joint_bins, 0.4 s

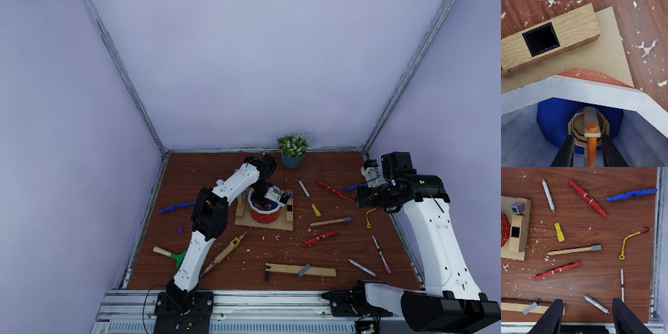R joints -3 74 86 -79 -2 -3, 265 -314 268, 40 0 -92, 1 -100 1, 50. L joints -35 136 123 -76 15 82, 359 7 79, -12 -22 -97, -90 44 1, 28. Camera -104 50 895, 64 3 -77, 1 -100 -3

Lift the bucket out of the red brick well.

128 128 128 128 128 128 136 128 128 128 128 128 128 75
